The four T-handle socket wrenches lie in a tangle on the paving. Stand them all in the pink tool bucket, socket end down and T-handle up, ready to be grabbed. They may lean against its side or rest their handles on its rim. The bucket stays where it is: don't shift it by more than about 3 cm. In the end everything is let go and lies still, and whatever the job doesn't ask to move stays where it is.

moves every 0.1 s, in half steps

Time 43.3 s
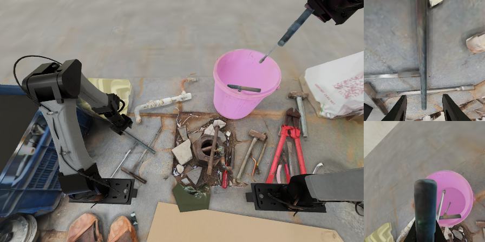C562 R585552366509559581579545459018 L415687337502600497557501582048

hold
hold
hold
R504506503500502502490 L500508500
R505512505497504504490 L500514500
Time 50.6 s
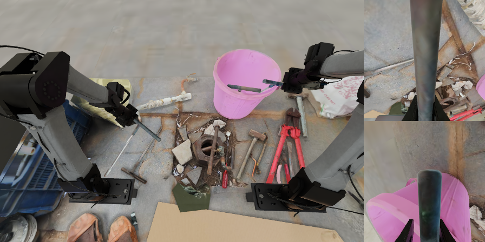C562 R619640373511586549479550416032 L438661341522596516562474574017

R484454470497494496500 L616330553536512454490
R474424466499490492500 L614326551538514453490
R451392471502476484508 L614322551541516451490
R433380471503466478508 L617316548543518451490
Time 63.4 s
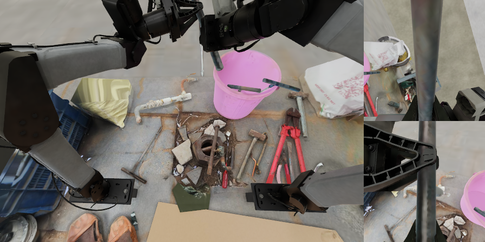C562 R514562348461561569592516537018 L513549362596487526498407463017

R502498500500500500483 L497488496
R502498500500500500483 L496488497
L496488497502500498527
L496488497502498498527
L497492496502500498520
R500490498 L496504497
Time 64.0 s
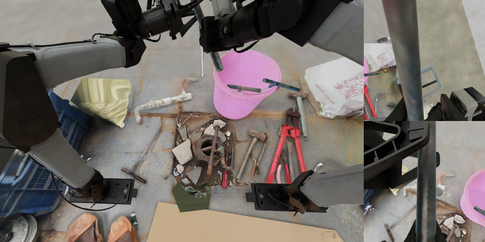C562 R514563348462562569592516537018 L512547362596486526497408461043

R500490498 L496504497
R500492500 L496504497
R500490500 L492504497
R500490498 L487506494
R500490498 L469512488
R500492498 L452520484498500502500
R502490500 L433542475495498509500
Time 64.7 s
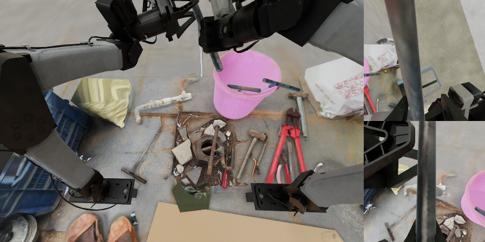C562 R513563348460562568591516538018 L510547361595485526497409460044

R506492501 L423564472492498513500
R507492505504506501490 L426604466491496521500
R511492509504508499490 L434642465486494528500
R523492525505518495490 L443672460485494536500
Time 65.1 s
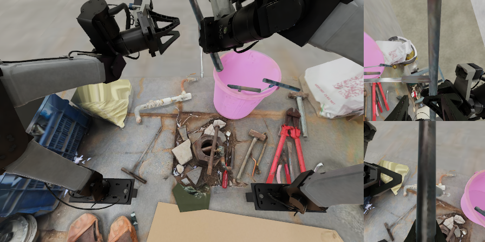C562 R514563348462562568591515538018 L496560355595496531508407465044

R533494543505526491490 L445678457491494539500
R555492570508542485490 L444678450497494542500
R571476590516554484490 L442678448499494542500
R590464600521564481490 L440676448498494544500
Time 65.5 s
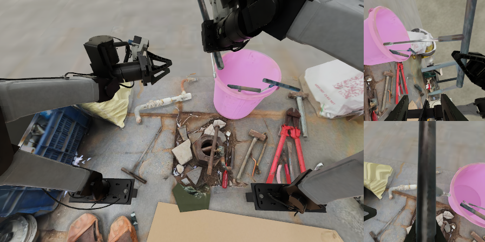C562 R519569356477567571597507525018 L488583348593516533526408472044

R602462602523568479490 L438676450498494546500
R596462587523562481490 L434676447500494548500
R588464570522556483490 L431676445499494552500
R563460544522542489490 L427676442497496556500
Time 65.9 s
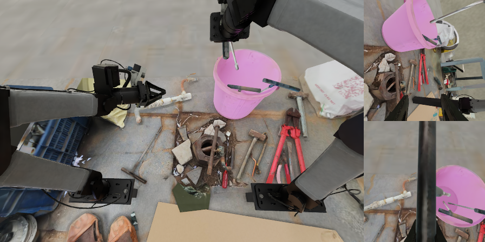C562 R534571372509564576600492495018 L478611338585541534550416476044

R543456528519530492490 L423678440496498558500
R526452516519520496490 L416682435494502562500
R519452511516514500490 L411692424486504565500
R513456508514512502490 L406692415483508568500
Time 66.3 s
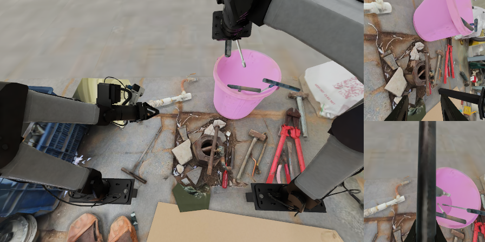C562 R537571373516562577599489488018 L467634331570563534571434477044

R511456508514510502490 L403684409481512570500
R509458507514510502490 L396680402479518572500
R511460508514510502490 L391674395476522574500
R509460507514510502490 L385666388474526575500
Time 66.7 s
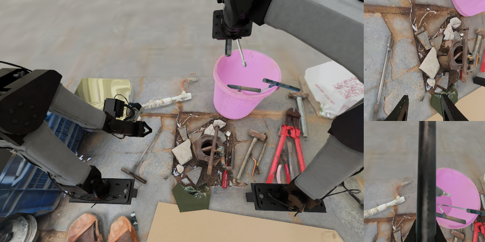C562 R537571374517562577599489487018 L453658321547585525588459475044

R509460507512508502490 L382658386474532575500
R509460507512508502490 L382644382472536573500
R509460507512508502490 L383632378469538571500
R507462505512508502490 L398606384468536560500
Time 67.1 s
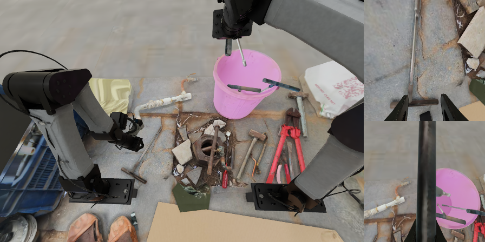C562 R537570374517562577599489487018 L438679310518598512592488463044

R509462505512508502490 L411586392469532552500
R509464505512508502490 L436556417477524537500
R507464505512508502490 L452538433481516526500
R509464505512508502490 L469522442482508516500
